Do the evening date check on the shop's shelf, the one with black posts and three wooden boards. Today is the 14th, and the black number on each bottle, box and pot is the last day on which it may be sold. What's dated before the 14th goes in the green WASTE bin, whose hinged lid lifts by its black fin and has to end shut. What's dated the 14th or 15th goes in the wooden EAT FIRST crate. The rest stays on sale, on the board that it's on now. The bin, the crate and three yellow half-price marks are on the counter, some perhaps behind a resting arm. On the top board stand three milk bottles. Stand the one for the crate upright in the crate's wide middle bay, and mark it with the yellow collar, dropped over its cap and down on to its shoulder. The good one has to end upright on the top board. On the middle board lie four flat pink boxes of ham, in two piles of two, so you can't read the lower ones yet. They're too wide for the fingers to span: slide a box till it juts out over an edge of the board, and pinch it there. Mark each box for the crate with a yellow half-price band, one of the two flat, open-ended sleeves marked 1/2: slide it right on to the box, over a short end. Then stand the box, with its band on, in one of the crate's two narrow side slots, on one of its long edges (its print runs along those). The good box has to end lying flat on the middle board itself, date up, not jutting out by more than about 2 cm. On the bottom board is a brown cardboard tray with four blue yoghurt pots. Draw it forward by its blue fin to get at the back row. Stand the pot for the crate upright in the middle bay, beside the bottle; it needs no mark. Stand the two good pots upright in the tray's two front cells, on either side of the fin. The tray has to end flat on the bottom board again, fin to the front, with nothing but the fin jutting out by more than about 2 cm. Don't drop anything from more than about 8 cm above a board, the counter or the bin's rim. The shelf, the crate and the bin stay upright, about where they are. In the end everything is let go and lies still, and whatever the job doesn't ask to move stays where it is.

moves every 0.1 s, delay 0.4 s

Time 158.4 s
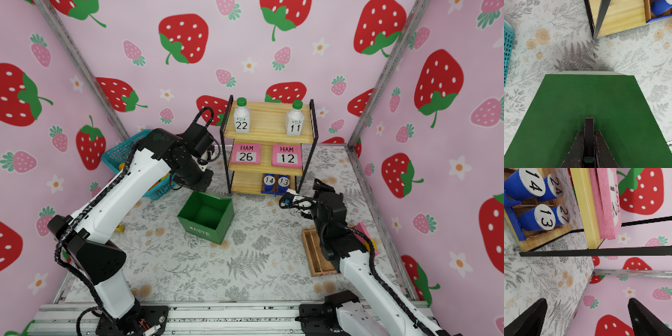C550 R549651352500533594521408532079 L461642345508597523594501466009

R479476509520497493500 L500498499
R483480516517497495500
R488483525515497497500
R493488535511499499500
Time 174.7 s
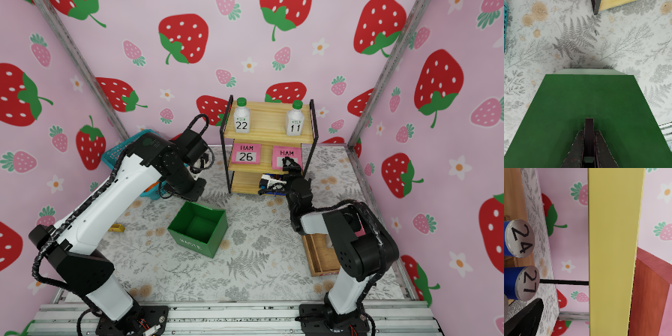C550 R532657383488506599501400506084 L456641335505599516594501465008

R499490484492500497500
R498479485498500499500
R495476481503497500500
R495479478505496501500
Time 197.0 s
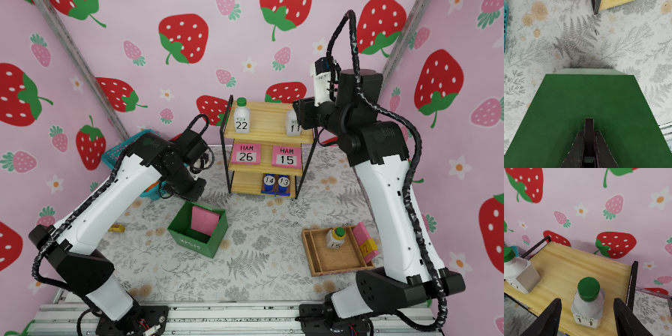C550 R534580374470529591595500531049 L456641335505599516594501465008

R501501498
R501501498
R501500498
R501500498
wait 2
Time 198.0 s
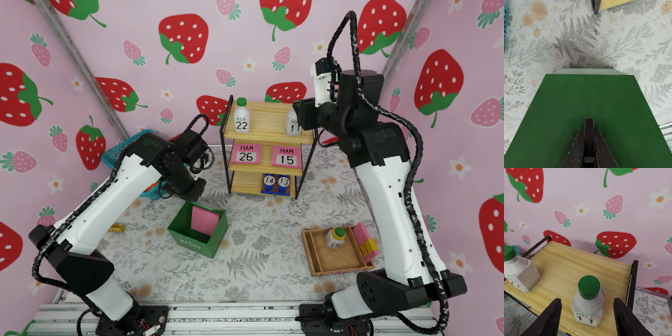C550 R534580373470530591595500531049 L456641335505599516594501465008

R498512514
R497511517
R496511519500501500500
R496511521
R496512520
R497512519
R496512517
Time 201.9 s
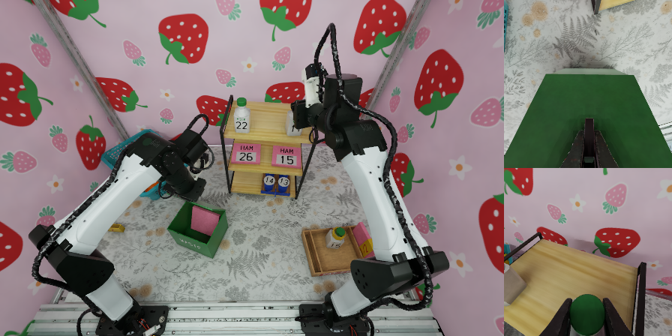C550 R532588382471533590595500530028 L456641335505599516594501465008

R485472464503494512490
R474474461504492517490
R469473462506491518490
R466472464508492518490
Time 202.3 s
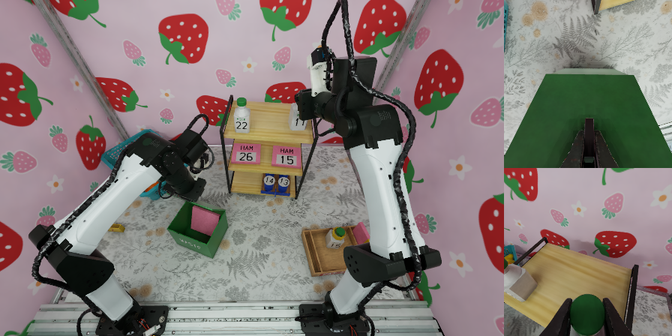C550 R533577377471534589595502530028 L456641335505599516594501465008

R466474468509494517490
R467480471508495516490
R469484471508497514490
R473484472509499512490
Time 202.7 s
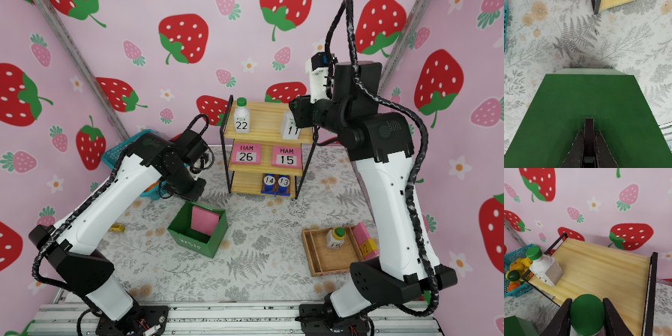C550 R526577366461533586592515536028 L456641335505599516594501465008

R475485471510500511490
R478484470511502510490
R482485469511504510490
R484485469511505510490
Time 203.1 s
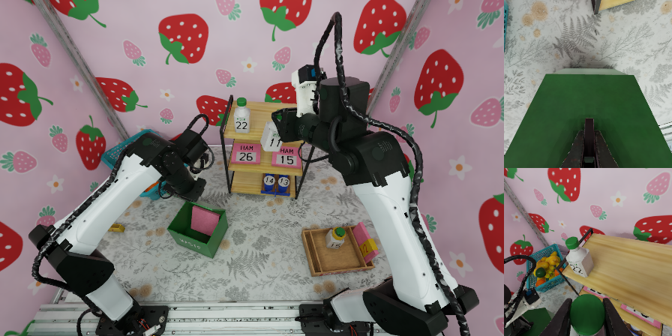C550 R513580355451531582587524543028 L456641335505599516594501465008

R488486469512507509490
R491487468512509508490
R494487469512510508490
R497488469513512508490
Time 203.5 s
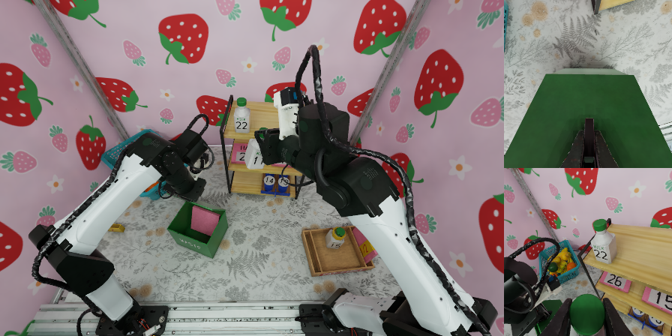C550 R504584343448529581585526546028 L456641335505599516594501465008

R500489469513514508490
R502491469512515508490
R501493472512515508490
R500497474511516508490
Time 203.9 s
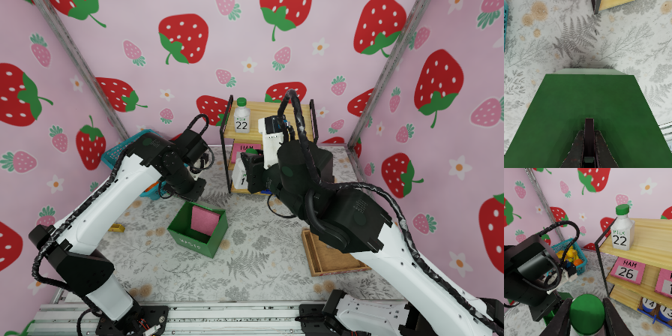C550 R497587331449525582585523547028 L456641335505599516594501465008

R498501475510516507490
R502497484508514507490
R498501489507512507490
R490508491506511505490
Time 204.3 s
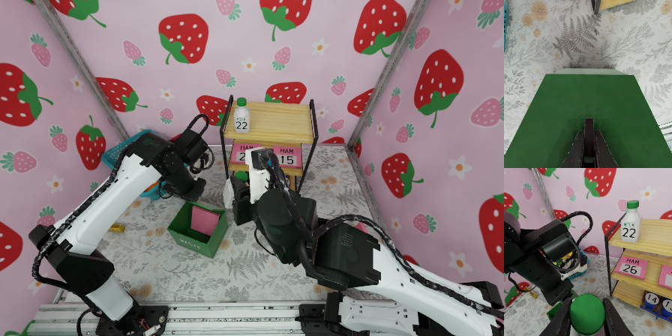C550 R492591317453516587588517544028 L456641335505599516594501465008

R480518487505508502490
R480516488504506500490
R481518493503505500490
R481518497503505501490
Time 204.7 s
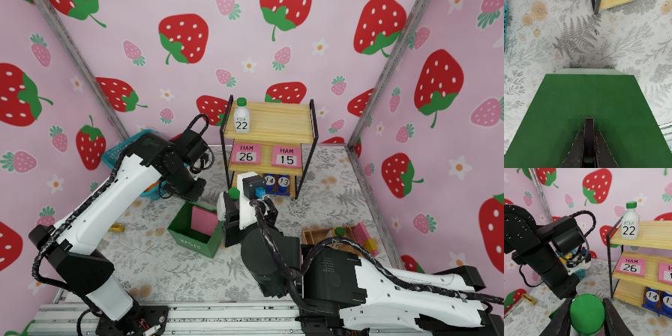C550 R489593311459510591590517539028 L456641335505599516594501465008

R476524497502504500490
R478522497502503499490
R479524501502502499490
R480525506502503499490
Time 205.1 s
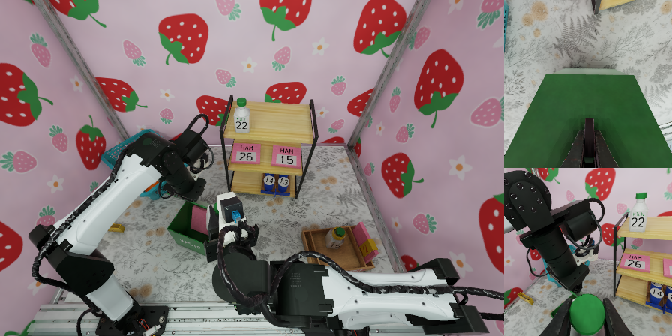C550 R481601307462508592592514537028 L456641335505599516594501465008

R478528509501503499490
R481525508
R483527513501502499490
R484527516501502499490
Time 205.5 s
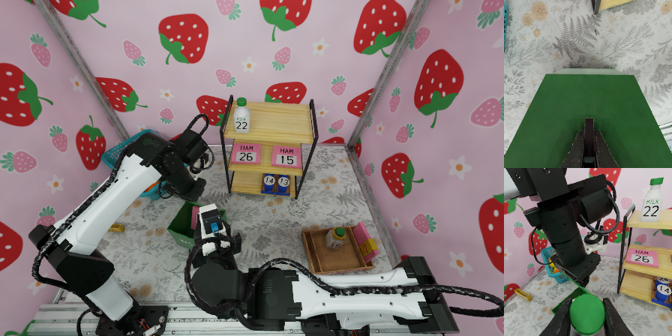C550 R472610306462508592592510537028 L456641335505599516594501465008

R481531519500502499490
R484527515
R486528517500501499490
R489528519500501499490
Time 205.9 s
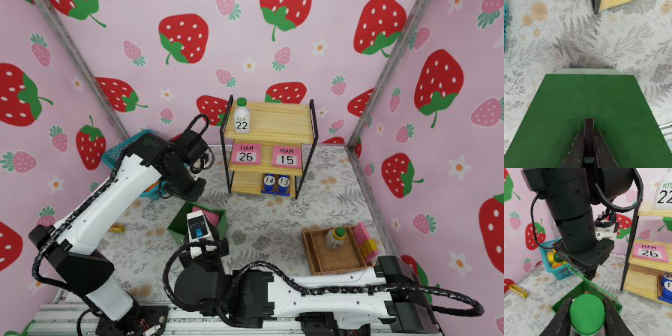C550 R466620309464510593593506535028 L456641335505599516594501465008

R489528521
R492531520500501498490
R493531518500501499490
R497530513500502500490
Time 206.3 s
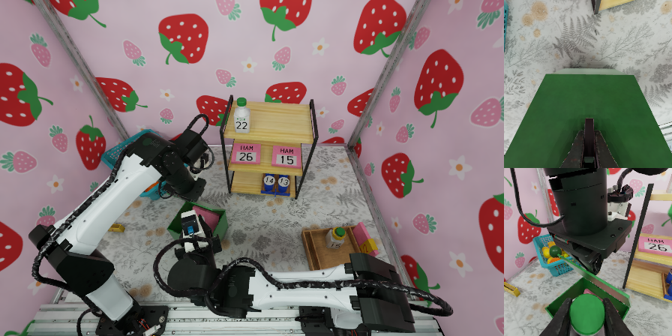C550 R461629314466512593594504534028 L456641335505599516594501465008

R499530508
R501529504501501501490
R502526502
R502521502501501501490
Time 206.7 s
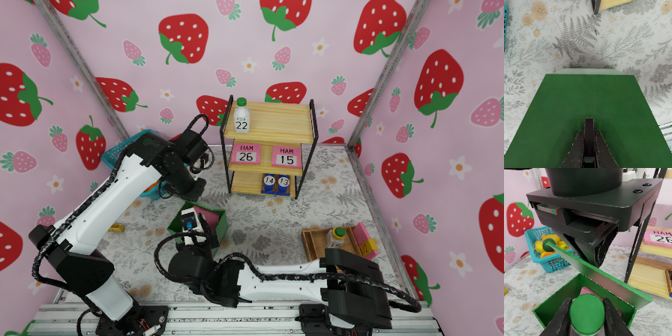C550 R458640321468514594595500532028 L456641335505599516594501465008

R501511503
R501509503
R502509502
R503511502
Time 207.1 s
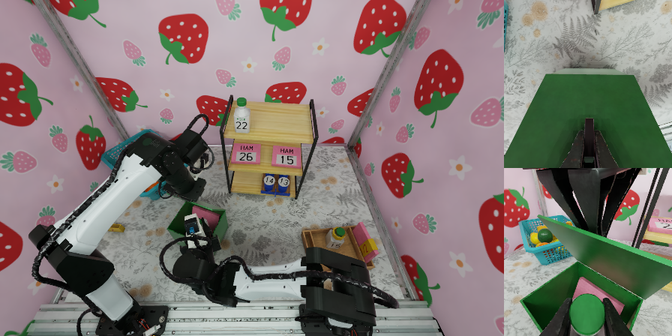C550 R458649321469515594595498532028 L456641335505599516594501465008

R503513502
R503512502
R503511502
R503511502501501500490
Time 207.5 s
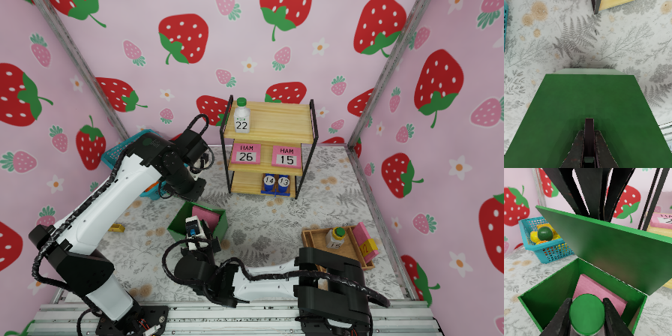C550 R458652321468515594595499532028 L456641335505599516594501465008

R503508502
R503505502
R504503502
R504503502
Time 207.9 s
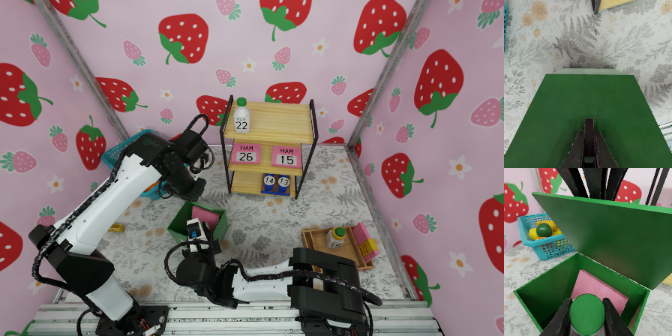C550 R458656321468515594595499532028 L456641335505599516594501465008

R503503502
R502502502
R501501502
R502500501
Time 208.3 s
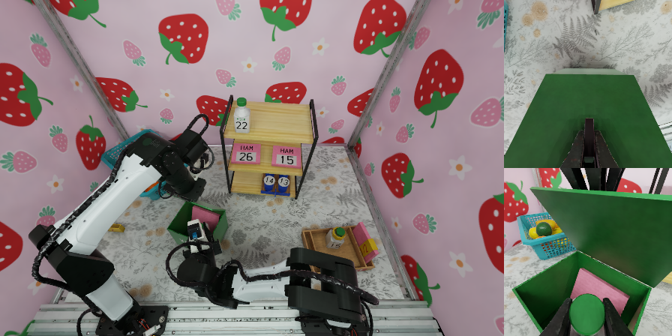C550 R458657321468515594595499532028 L456641335505599516594501465008

hold
hold
hold
hold
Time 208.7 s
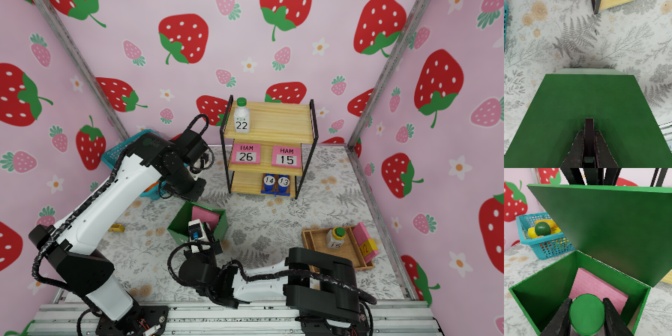C550 R458657321469514594595499532028 L456641335505599516594501465008

R500499500500501500517
R500499500500501500517
R500499500500500500515
hold
hold
